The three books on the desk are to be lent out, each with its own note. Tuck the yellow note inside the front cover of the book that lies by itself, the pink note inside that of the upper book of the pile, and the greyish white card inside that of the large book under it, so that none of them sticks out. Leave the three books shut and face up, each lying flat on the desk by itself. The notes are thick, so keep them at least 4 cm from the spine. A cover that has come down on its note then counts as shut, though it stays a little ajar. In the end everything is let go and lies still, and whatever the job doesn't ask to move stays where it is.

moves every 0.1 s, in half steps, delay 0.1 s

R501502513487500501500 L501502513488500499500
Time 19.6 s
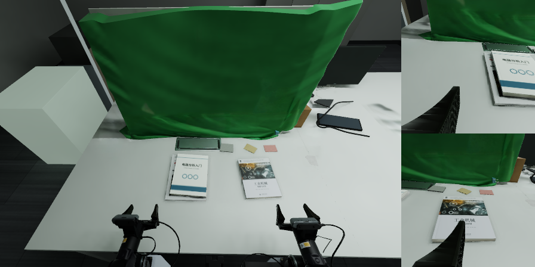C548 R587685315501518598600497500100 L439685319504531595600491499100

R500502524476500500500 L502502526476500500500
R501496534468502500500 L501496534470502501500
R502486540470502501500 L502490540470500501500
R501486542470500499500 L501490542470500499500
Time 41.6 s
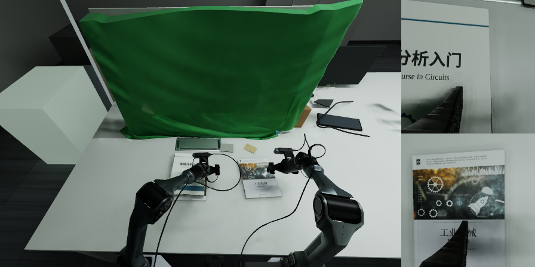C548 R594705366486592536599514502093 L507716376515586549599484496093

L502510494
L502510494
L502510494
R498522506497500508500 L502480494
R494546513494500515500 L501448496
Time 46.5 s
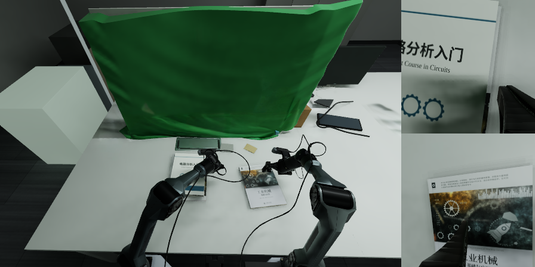C548 R589710367470592526595531501093 L507717376494593536599503510000

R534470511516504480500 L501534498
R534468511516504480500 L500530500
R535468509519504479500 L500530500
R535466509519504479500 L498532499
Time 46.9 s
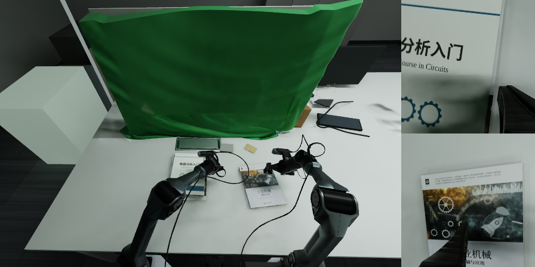C548 R591708365477593528597523502093 L507720376494593536599502510000

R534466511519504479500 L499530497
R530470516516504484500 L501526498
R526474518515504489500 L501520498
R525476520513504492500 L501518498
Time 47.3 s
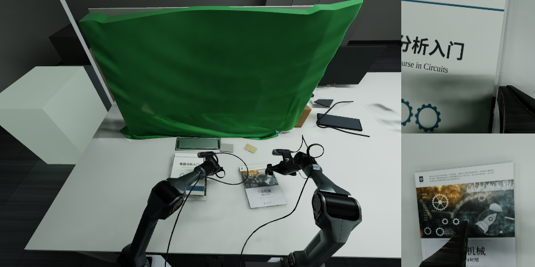C548 R592707364483594531598517502093 L507721376494593536599503510000

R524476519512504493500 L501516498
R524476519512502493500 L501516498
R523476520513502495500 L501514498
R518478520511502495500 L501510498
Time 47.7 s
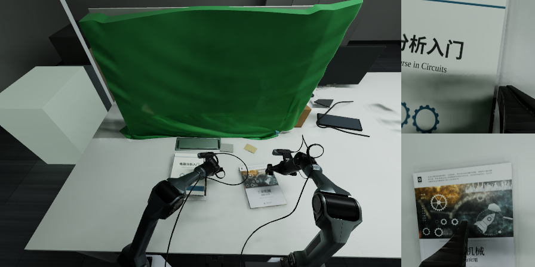C548 R593707365484593532599516502093 L507723376494593536599502510000

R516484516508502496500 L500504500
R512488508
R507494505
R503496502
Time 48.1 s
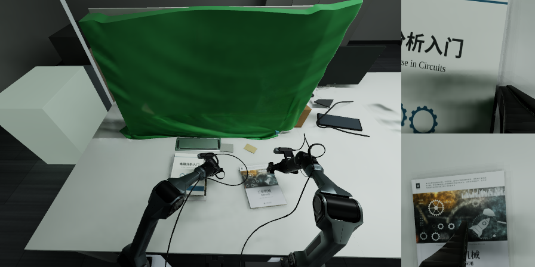C548 R594705367486592535599514502093 L507724376494593536599502510000

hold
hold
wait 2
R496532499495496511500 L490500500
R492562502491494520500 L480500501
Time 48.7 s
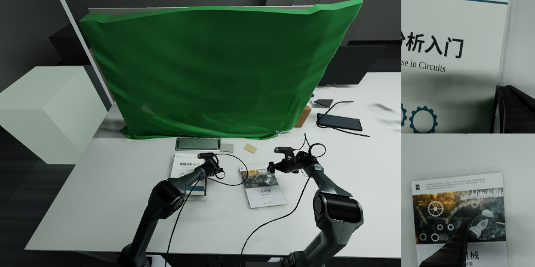C548 R595705367486592536599514502093 L506724376494593536599502510000

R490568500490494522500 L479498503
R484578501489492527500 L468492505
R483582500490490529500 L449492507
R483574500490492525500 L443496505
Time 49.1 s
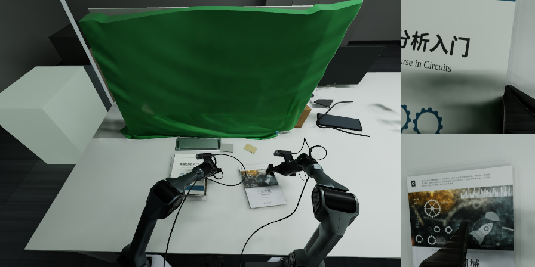C548 R594716368473591531596527505093 L504724376497593537600499509000

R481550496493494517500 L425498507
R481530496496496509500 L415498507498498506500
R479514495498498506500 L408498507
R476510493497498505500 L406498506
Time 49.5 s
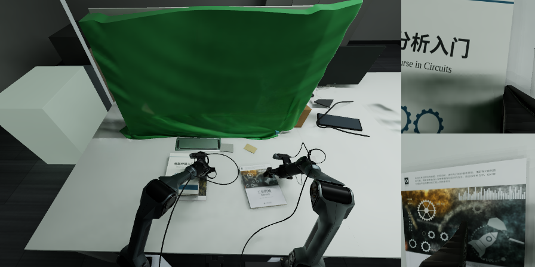C548 R593722368468590529594532506093 L494724377497593537600499509000

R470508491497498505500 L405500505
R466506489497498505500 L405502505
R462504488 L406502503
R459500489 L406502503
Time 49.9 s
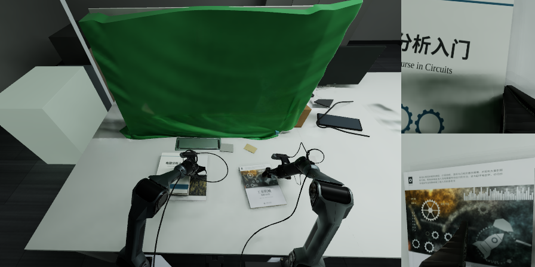C548 R590722368467590528594533507093 L481723378496593537600501509000

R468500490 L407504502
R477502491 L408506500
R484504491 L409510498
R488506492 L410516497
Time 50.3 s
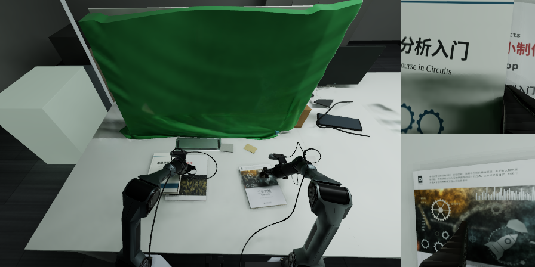C548 R587721367466590528594533507093 L468723380496592538600501509000

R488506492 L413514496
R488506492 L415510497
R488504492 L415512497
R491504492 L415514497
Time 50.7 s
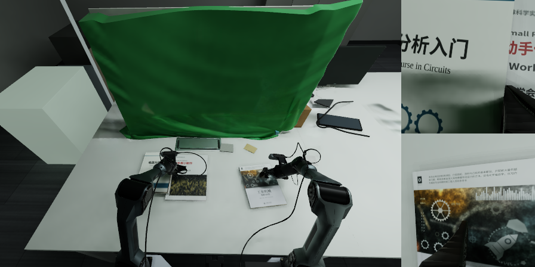C548 R587722367467590529594533506093 L456725380496593538600501509000

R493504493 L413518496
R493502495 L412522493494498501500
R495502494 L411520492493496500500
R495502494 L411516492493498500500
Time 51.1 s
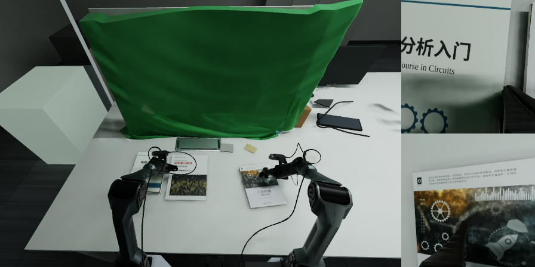C548 R587722367467590529594533506093 L443725382496592539600501509000

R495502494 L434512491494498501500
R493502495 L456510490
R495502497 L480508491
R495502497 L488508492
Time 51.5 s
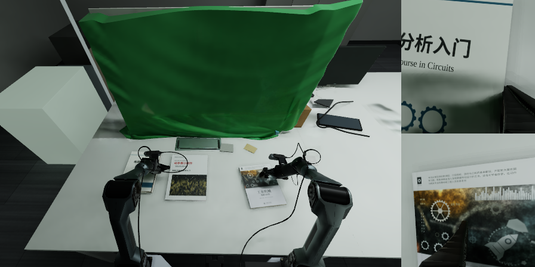C548 R587722367467590529594533506093 L436726382496593538600501509000

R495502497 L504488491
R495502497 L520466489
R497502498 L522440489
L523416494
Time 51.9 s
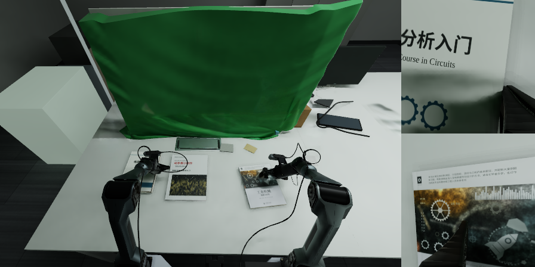C548 R587722367466590528594534506093 L436723380495593536599501510000

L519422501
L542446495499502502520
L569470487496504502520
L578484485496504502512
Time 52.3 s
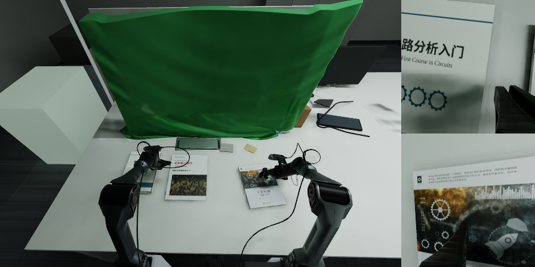C548 R587722367466590528594534506093 L442714380494593535600502509019

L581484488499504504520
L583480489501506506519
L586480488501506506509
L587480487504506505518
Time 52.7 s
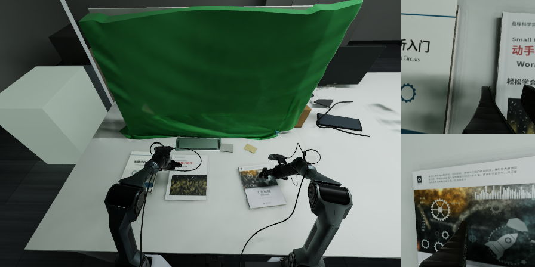C548 R587722367466590528594534506093 L455713378493593535600505505038

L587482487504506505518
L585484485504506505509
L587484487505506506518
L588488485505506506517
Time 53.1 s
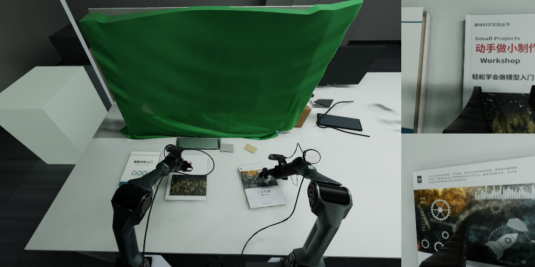C548 R587722367466590528594534506093 L469710376492592539600508501064

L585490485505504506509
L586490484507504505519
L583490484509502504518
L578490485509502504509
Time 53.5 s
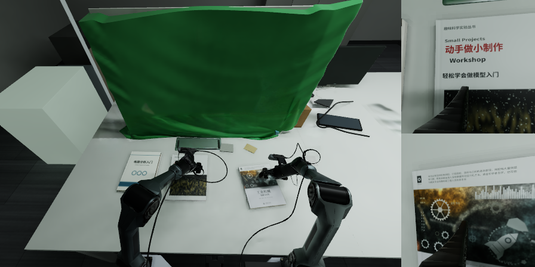C548 R587722367466590528594534506093 L483709374491590543599511498089

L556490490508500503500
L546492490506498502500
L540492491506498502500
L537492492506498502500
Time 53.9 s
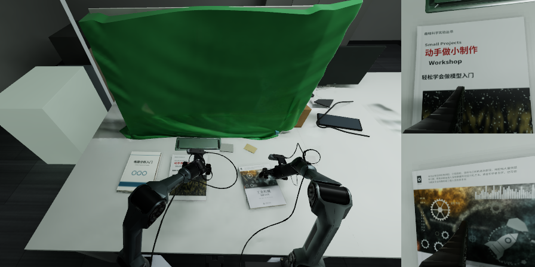C548 R587722367466590528594534506093 L492708374492587548599511498090

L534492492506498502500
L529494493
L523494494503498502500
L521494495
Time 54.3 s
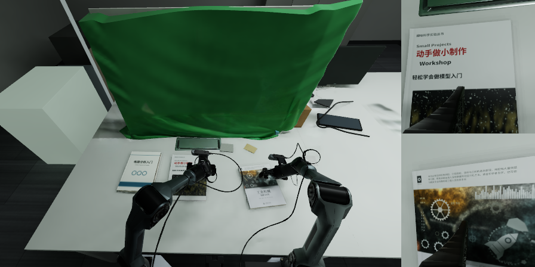C548 R587722367466590528594534506093 L497708373492586550599511498090

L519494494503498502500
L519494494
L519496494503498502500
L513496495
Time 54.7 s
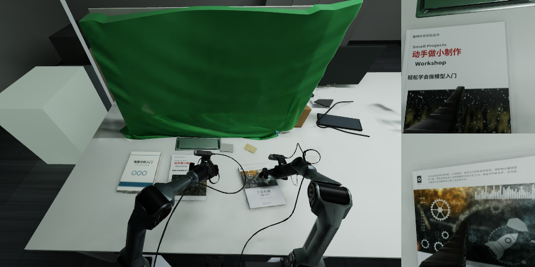C548 R587722367466590528594534506093 L500707373491585552599511498090

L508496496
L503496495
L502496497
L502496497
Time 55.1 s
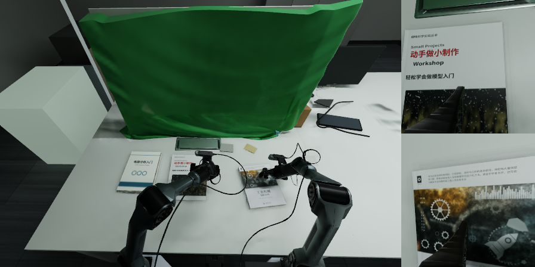C548 R587722367466590528594534506093 L501707373491585552599511499090

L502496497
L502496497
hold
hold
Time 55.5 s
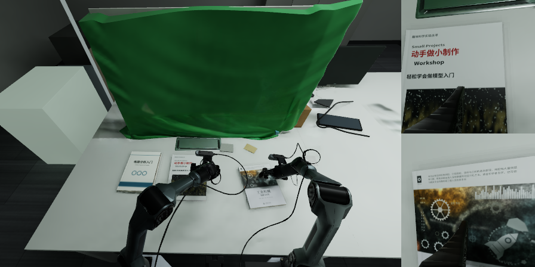C548 R587722367466590528594534506093 L501707372490585552599512499090

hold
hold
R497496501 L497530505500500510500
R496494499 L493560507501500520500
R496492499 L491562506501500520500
